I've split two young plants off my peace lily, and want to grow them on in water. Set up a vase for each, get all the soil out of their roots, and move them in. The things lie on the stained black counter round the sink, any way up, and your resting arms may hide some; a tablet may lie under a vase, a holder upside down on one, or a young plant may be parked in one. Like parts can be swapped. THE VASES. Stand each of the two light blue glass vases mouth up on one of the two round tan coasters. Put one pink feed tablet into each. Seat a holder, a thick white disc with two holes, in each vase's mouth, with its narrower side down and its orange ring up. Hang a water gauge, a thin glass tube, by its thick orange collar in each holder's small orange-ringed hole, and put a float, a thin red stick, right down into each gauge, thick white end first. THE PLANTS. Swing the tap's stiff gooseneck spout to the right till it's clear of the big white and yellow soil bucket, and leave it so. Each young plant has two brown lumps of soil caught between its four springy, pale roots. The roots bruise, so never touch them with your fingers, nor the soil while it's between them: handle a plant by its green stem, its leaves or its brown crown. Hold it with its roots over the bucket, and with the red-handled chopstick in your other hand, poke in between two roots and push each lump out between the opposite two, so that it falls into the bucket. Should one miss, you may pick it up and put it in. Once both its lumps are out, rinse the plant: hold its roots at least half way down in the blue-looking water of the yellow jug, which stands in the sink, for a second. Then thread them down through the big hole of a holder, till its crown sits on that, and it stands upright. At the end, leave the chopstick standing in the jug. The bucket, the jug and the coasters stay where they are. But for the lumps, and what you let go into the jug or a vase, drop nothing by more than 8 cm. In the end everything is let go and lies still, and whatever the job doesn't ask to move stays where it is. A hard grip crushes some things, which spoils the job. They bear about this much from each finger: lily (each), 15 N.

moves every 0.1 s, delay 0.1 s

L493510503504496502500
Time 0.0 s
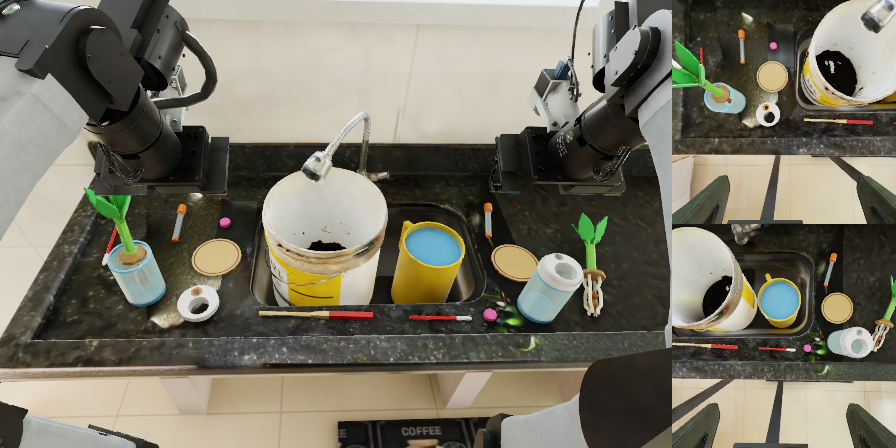C546 R565585353497588547600502503092 L456587349501588547600497504092

L486520506508492504500
L479527506512489506500
L474526504514486507500
L470526504515484507500
L467527505515483508500
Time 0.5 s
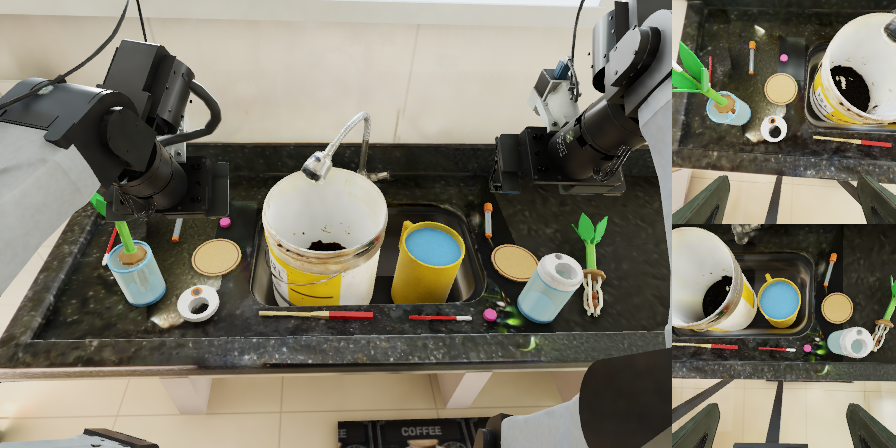C546 R565585353497588547600502503092 L452598353494582557599500511092

L466529505515482508500
L465530504515482509500
L473519501511485507500
L472519501511485507500
L471519505515484507500
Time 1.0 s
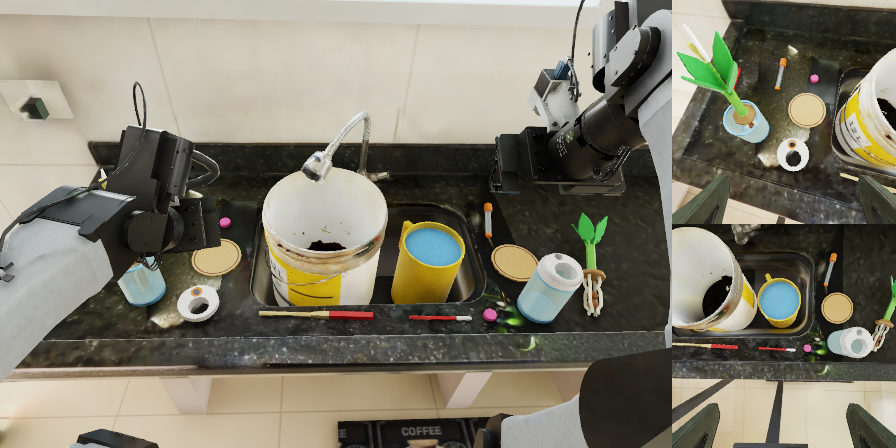C546 R565585353497588547600502503092 L443612356477568569596504528092

L475517501510487506500
L473521499509486506500
L472520505514485506500
L475519500510487506500
L474525498508486506500
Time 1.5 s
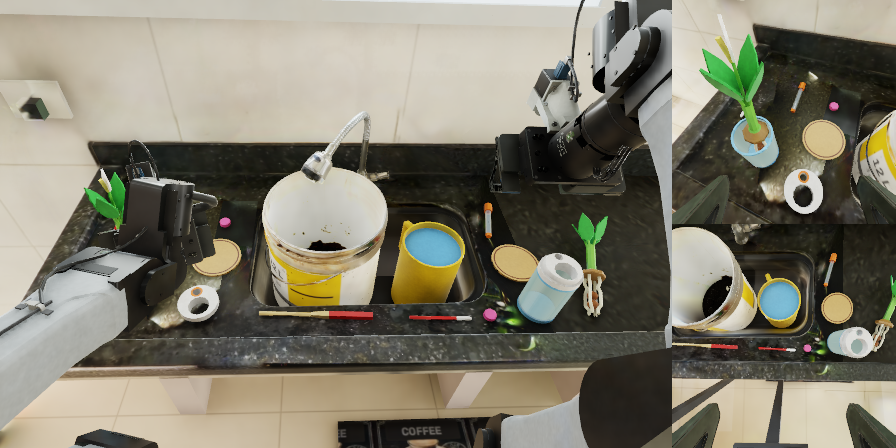C546 R565585353497588547600502503092 L436621360463553576591503542092

L472526503511484507500
L476524500507487506500
L475528496504487507500
L474524501509486507500
L473531501507486507500
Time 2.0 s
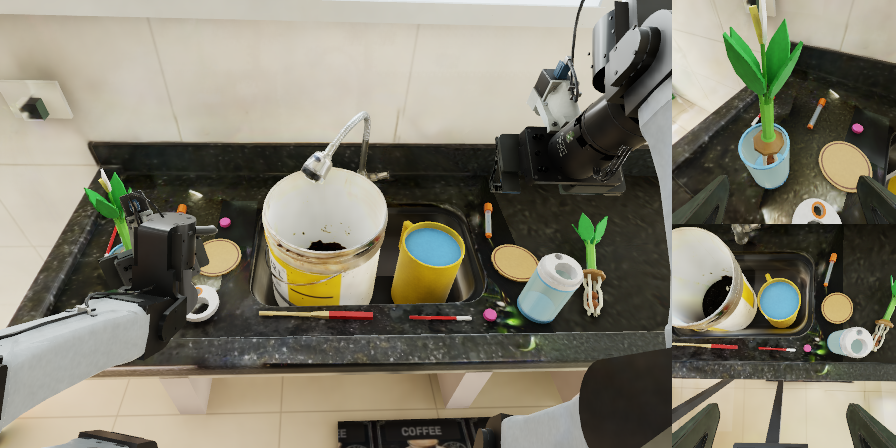C546 R565585353497588547600502503092 L428629363450537578584499554092

L474536497503487507500
L481523495501490506500
L484520496499493505500
L486515499500495503500
L487518500499496503500
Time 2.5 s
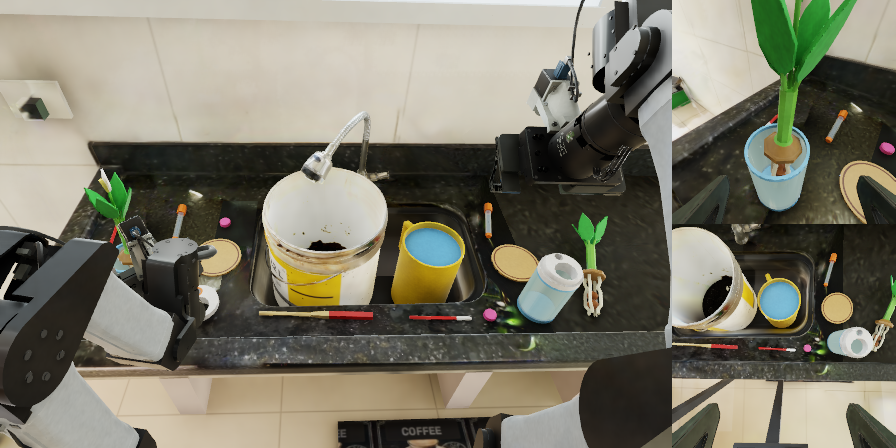C546 R565585353497588547600502503092 L422640364440527575577497563092

L489516500498497502500
L491513501498497502500
L492510501
L494507503
L493506503501498501500
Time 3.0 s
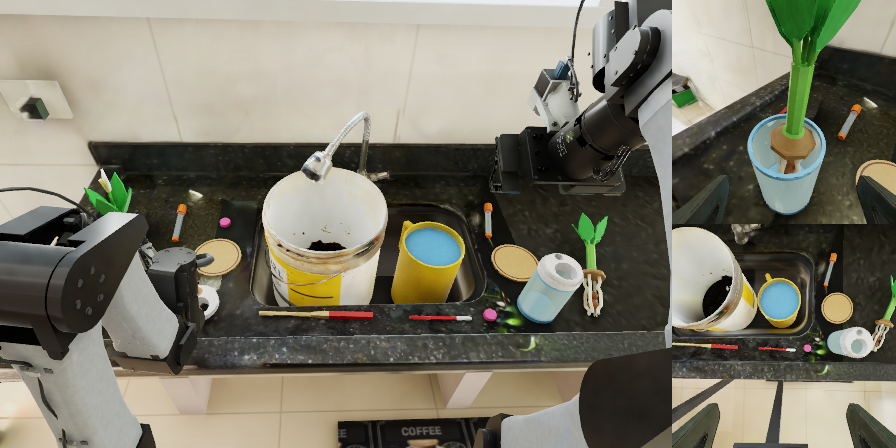C546 R565585353497588547600502503092 L419646365437528573576500565092

L494505504
L494505505
L496502505
L497498505
L498496506
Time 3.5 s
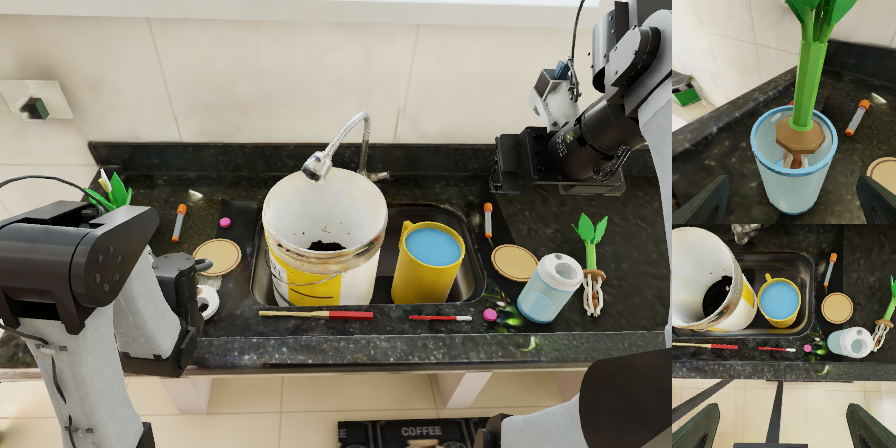C546 R565585353497588547600502503092 L418649364436528572575501566092

L498495506
L498496506
L498496506
L499497505
L499498503
hold
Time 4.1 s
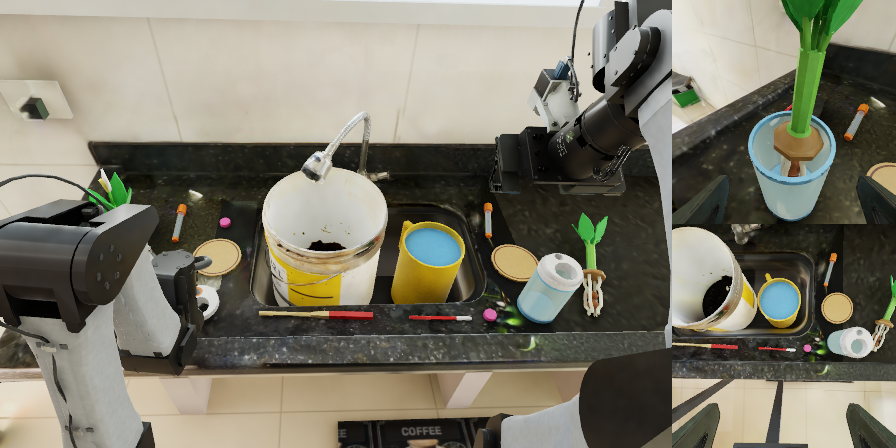C546 R565585353497588547600502503092 L417649366436527572575500567092

hold
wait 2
L494504506
L489508511
L490510511
L493509510
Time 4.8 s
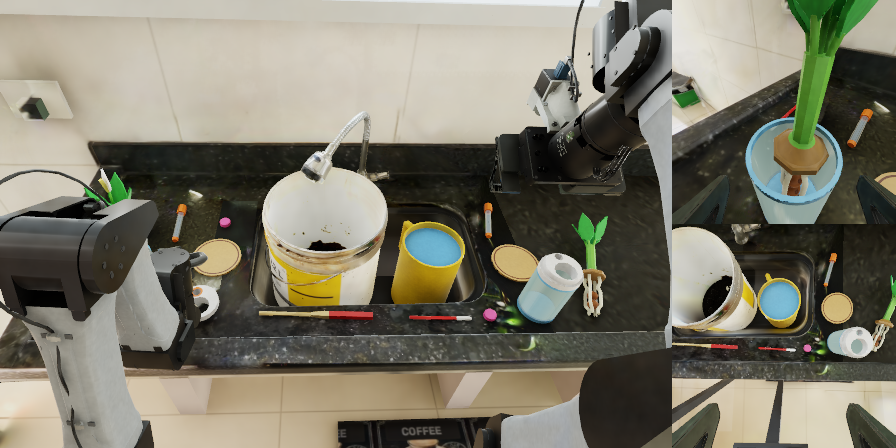C546 R565585353497588547600502503092 L414650368435526571574499568092

L494507509
L494506508
L496505506
L497505505
L497504505
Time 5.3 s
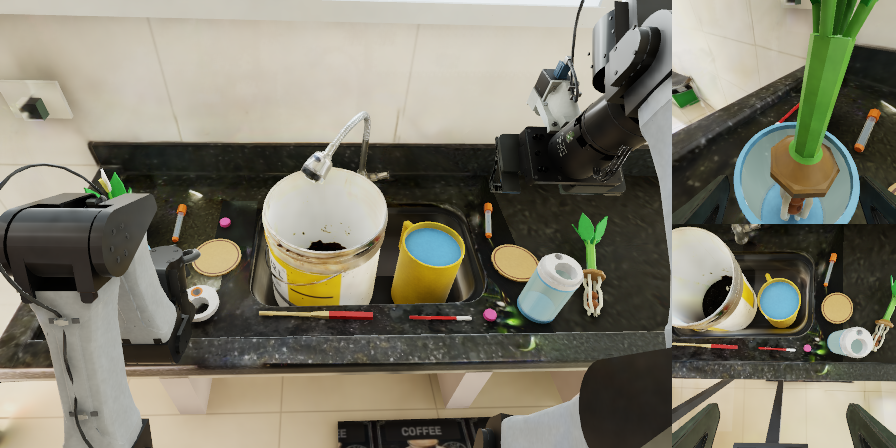C546 R565585353497588547600502503092 L411652371435526572574499567092

L496505505
L496505506500500501500
L497504505
L499504502
hold
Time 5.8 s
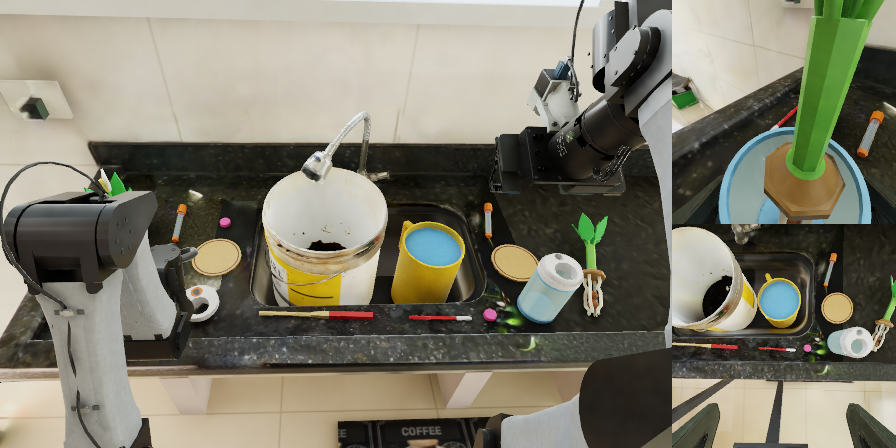C546 R565585353497588547600502503092 L410654374435525572574500567092

hold
hold
L500500500500501500495
L500500500500501500495
L500501499500500500490
L501501499499500500490
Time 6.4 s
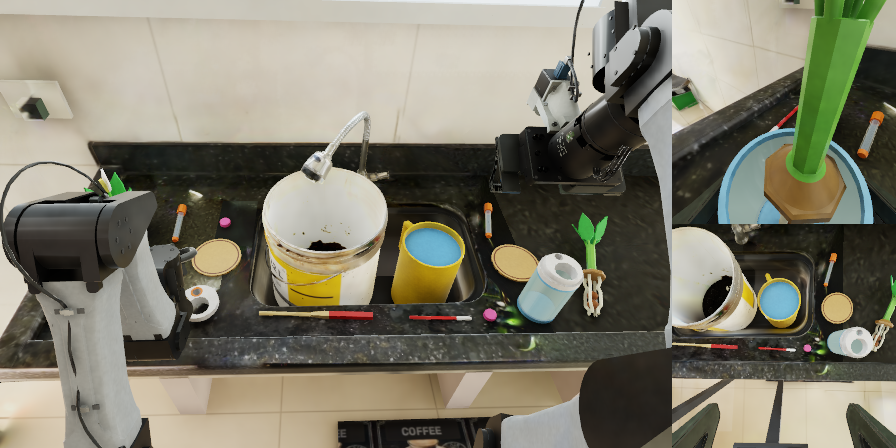C546 R565585353497588547600502503092 L410654374435525572574500567086

L500501499499500500490
L500500499500500500490
L501500499500500500490
L501501499500500499490
L501501499500500499495
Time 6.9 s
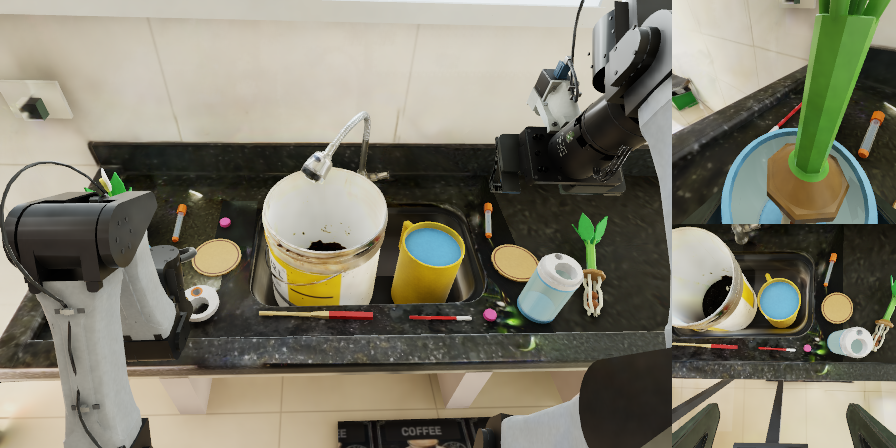C546 R565585353497588547600502503092 L410654374435525572574500567075

L501500499500500500495
L501500499500500500495
L501500499500500500505
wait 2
L504486502500503500500
L509471504500505500500
L520470513501513500500
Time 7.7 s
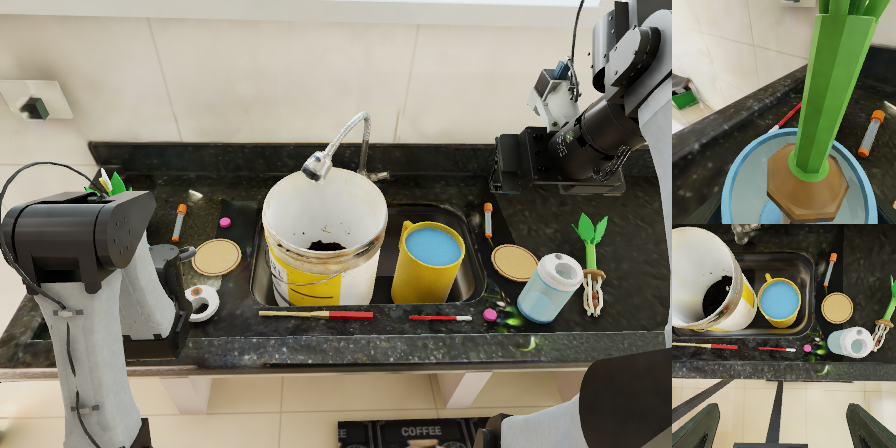C546 R565585353497588547600502503092 L410654373436527572575501566075

L530470523505519500500
L537475531506524501500
L541477533506526501500
L541476536507526501500
L542473538508527501500
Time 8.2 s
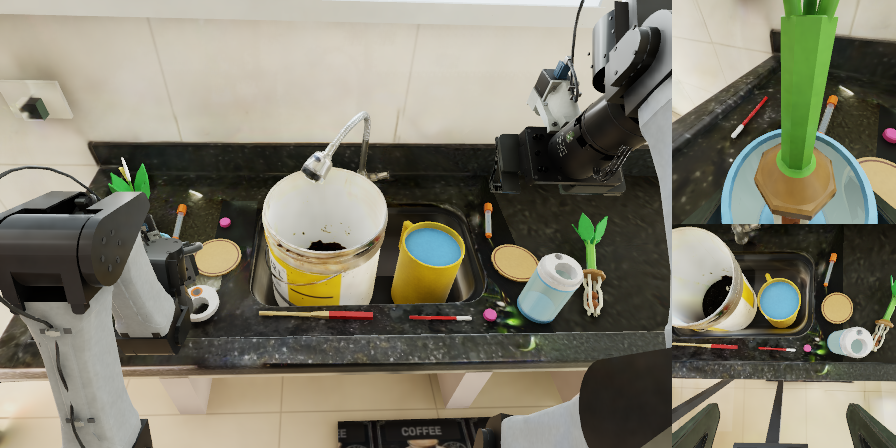C546 R565585353497588547600502503092 L421652378455532583588502547075

L543471541509527501500
L544473540508528501500
L543478537507527501500
L540481533506525501500
L534485528506521501500
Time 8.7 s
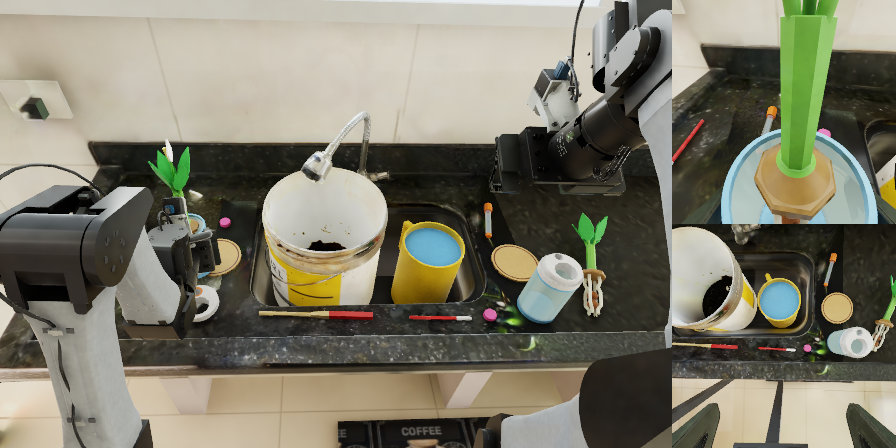C546 R565585353497588547600502503092 L435649389483530594598500518075

L524491521506515501500
L515494517506510501500
L510495514507507501500
L507491515508505501500
L505493513506504501500
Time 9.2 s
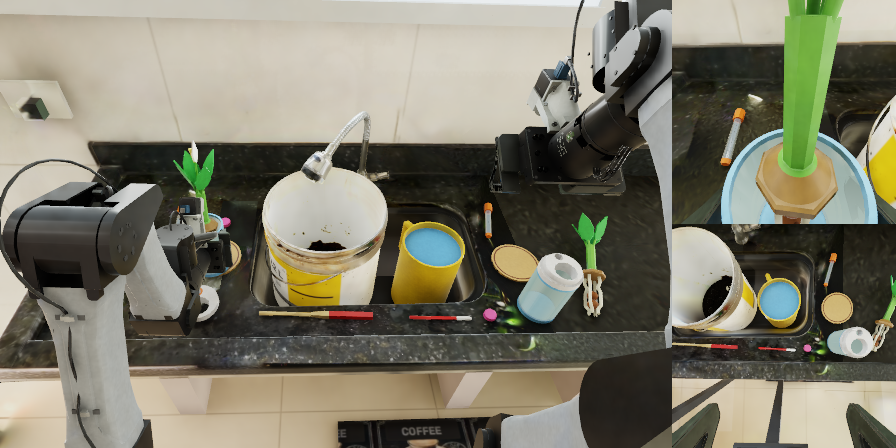C546 R565585353497588547600502503092 L442652393497530595600500504075

L504493511505503500500
L503496509504503500500
L503499508504503500500
L503501508503503500500
L503502507502502500500
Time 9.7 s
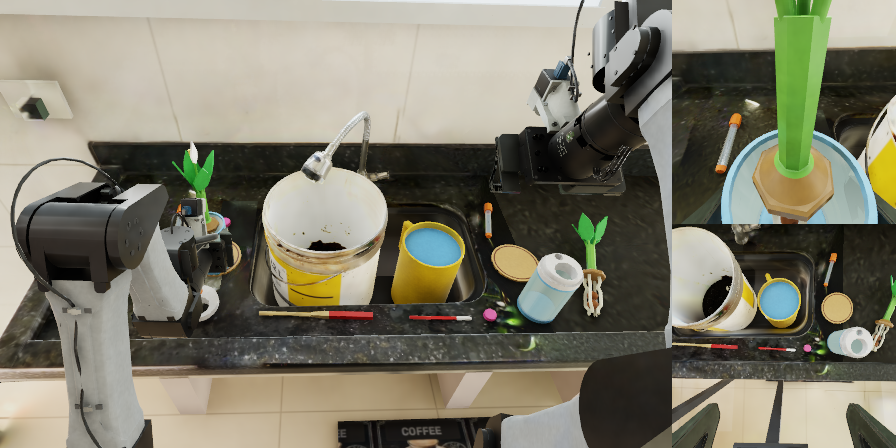C546 R565585353497588547600502503092 L442653394498526596600500502075

L503501506
L502501506
L502501506
L502501506
L502501505
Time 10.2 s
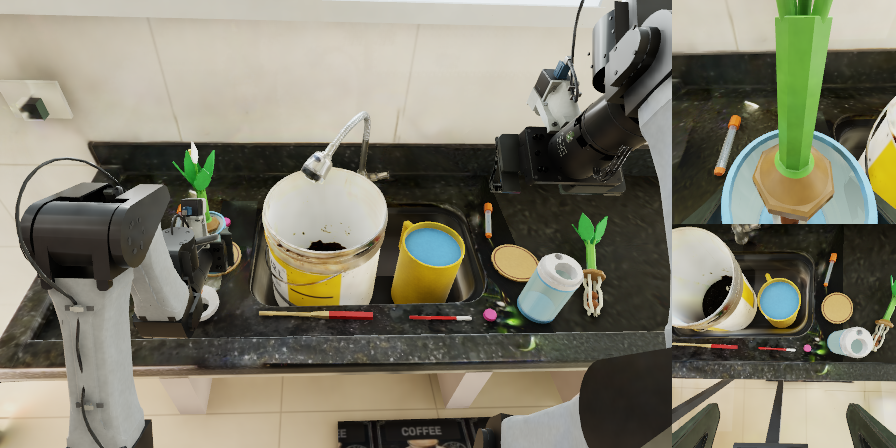C546 R565585353497588547600502503092 L442653394498525597600500502075

L502501504
L502501502
L501501501
hold
hold
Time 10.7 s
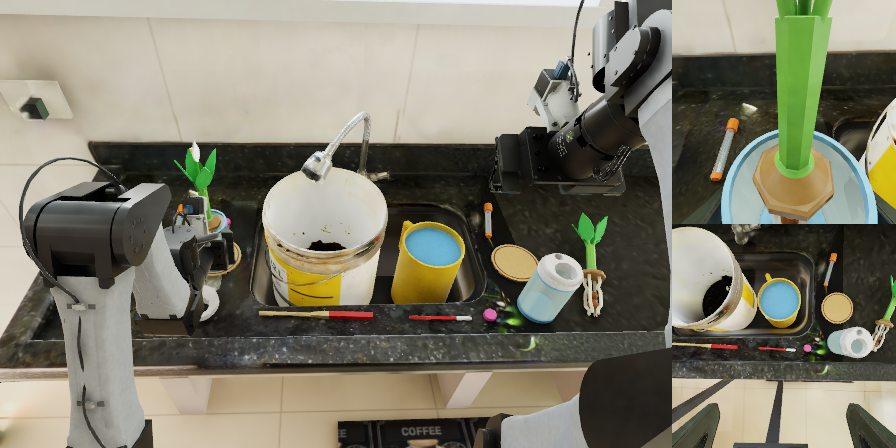C546 R565585353497588547600502503092 L443653396499525597600500501075

hold
L501501500500501500518
L501501500500501500518
L500499500500500500510
L498495500
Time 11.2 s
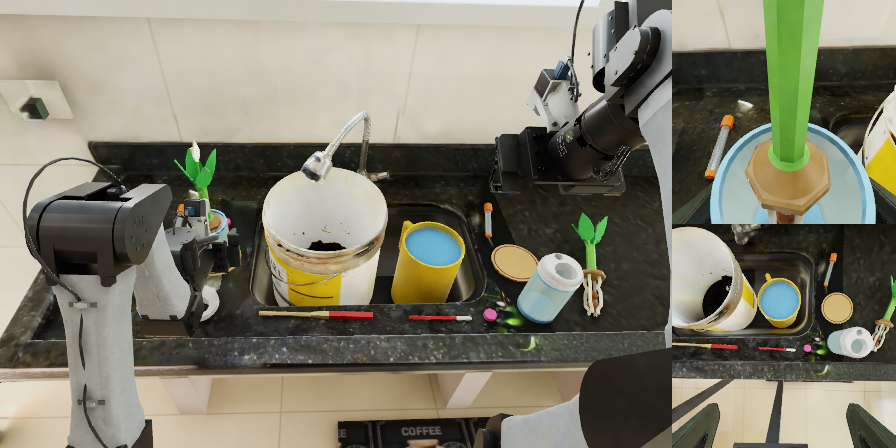C546 R565585353497588547600502503092 L443654395501526597600499499092

L497495500
L497495501
L497495500
L497495501
L498495501
L498495500
L498495500
L498496500
L498498500
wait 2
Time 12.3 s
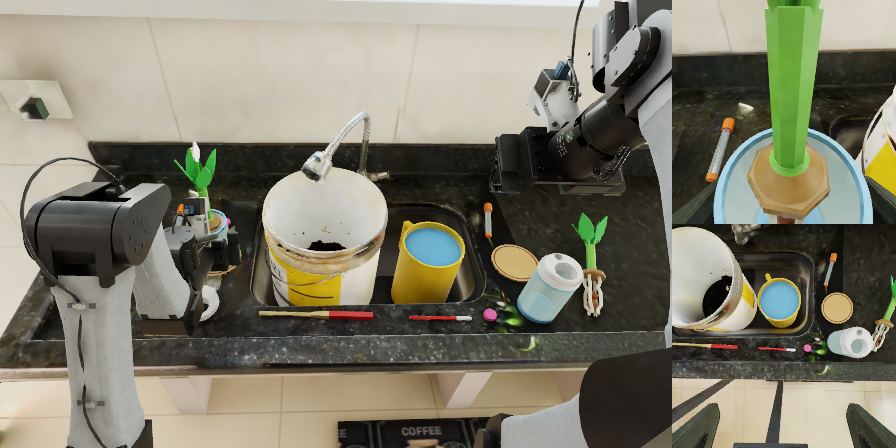C546 R565585353497588547600502503092 L443653396501525597600499499092

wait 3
L501485489
L501469479
L500457480504504500495
L499456488508507500495
L499468496508512500490
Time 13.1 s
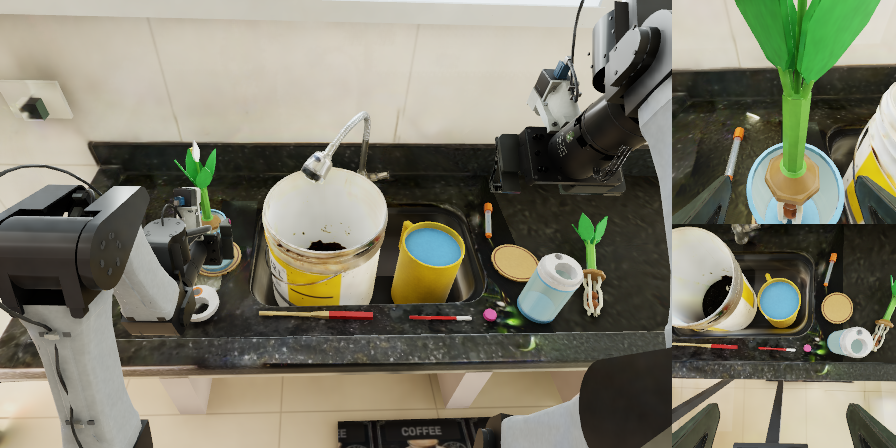C546 R565585353497588547600502503092 L442641391500522598600500500089

L503475500507517500490
L508486500504515500490
L512492501502512500490
L513496502501509500490
L509498502501506500490
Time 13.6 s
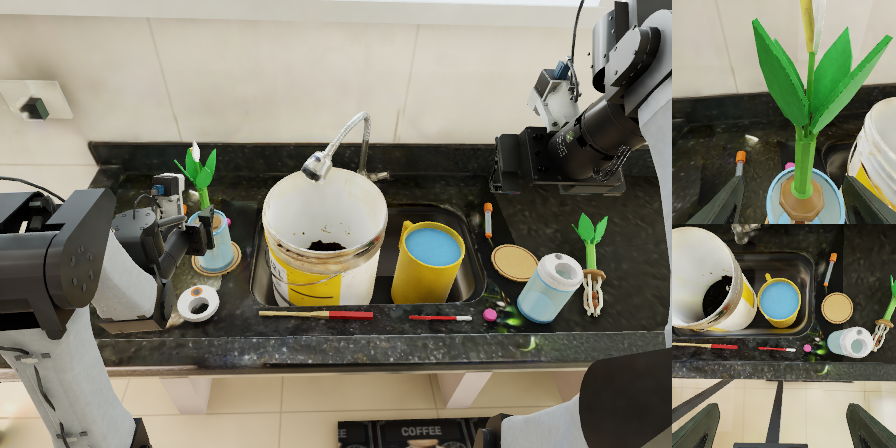C546 R565585353497588547600502503092 L440633390510515598599500490069

L507497502501504500490
L505498503501503500490
L504497503501502500490
L503498502501502500490
L502500501500501500490
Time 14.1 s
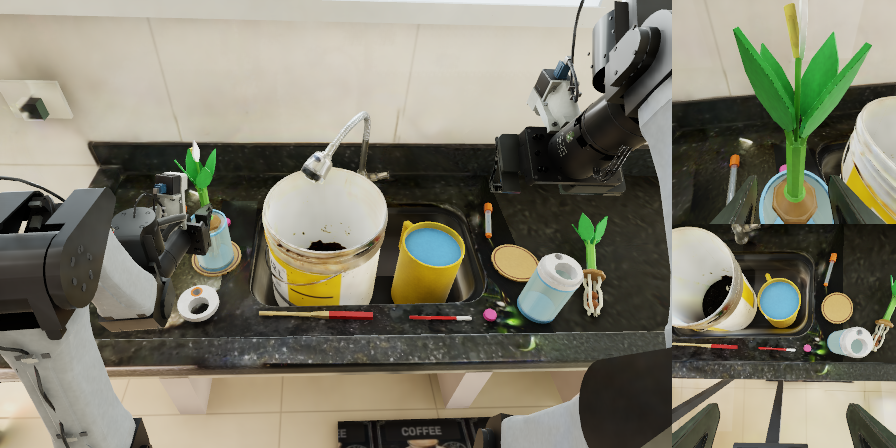C546 R565585353497588547600502503092 L441632391514514598599500486050

L501501500500501500490
L500501500500500500494
hold
hold
hold
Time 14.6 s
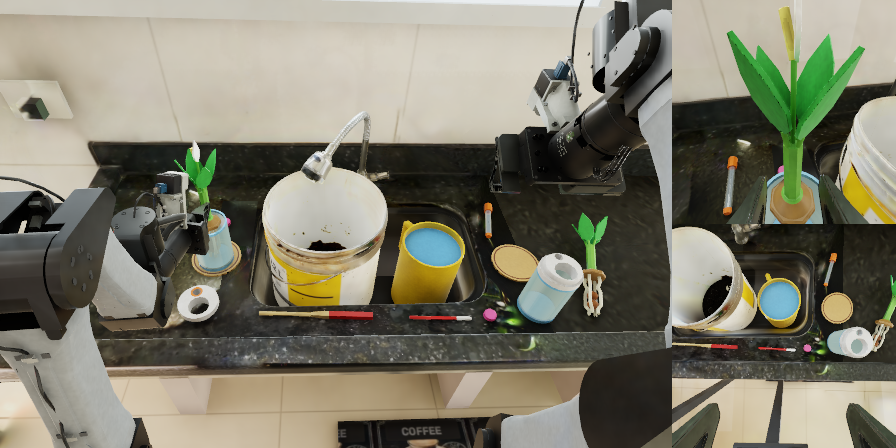C546 R565585353497588547600502503092 L442632391515514598599500485038

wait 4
L501504506
L503506511501500500500
L504508514
L504509511
L504507509500500500495
L503506509500500500495
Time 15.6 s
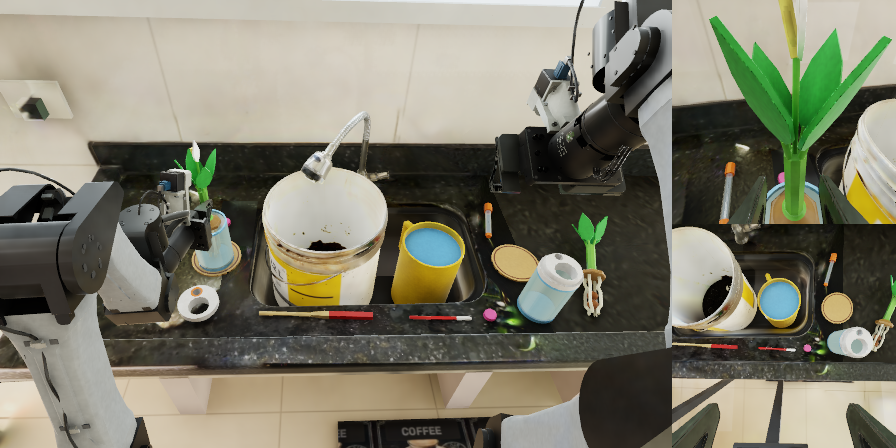C546 R565585353497588547600502503092 L442633395515512598599501484037

L503507509499499500495
L503507509
L503506506
L502507503
L502508502
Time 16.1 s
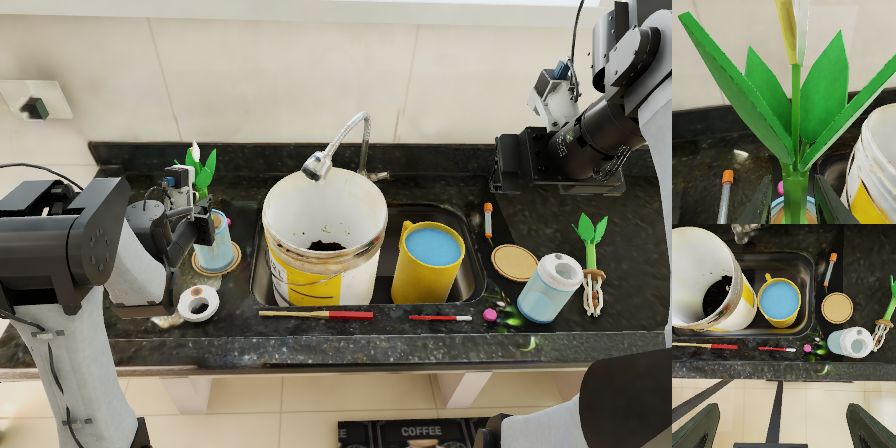C546 R565585353497588547600502503092 L443633398515511598599501484031

L502507502498500499495
L502507502498500499495
L502506501498500499495
L502506501498500500495
L501504501499500500495
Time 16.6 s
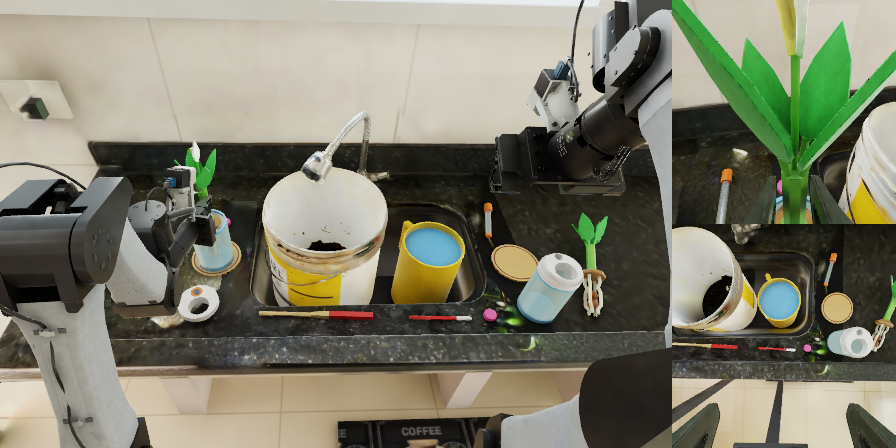C546 R565585353497588547600502503092 L443634398515511598599501484024

L500503501499499500495
L500502500
hold
L499500500
L500500501
